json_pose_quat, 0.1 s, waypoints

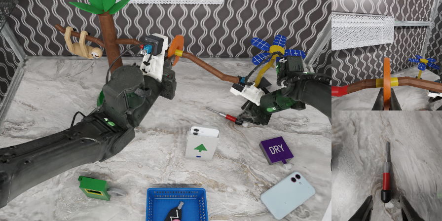R 447 -242 62, 27 48 -83, 87 -50 0, 41. L 442 -8 294, 89 -46 0, -46 -89 1, 8. Camera 0 4 714, 57 0 -82, 0 -100 1
{"right": {"position": [0.447, -0.242, 0.062], "rotation": [0.146, -0.829, -0.480, -0.248], "gripper": 0.041}, "left": {"position": [0.442, -0.008, 0.294], "rotation": [0.171, 0.688, -0.162, 0.686], "gripper": 0.008}}

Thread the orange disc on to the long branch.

{"right": {"position": [0.447, -0.242, 0.063], "rotation": [0.143, -0.832, -0.475, -0.248], "gripper": 0.040}, "left": {"position": [0.451, 0.011, 0.293], "rotation": [0.170, 0.686, -0.174, 0.686], "gripper": 0.000}}
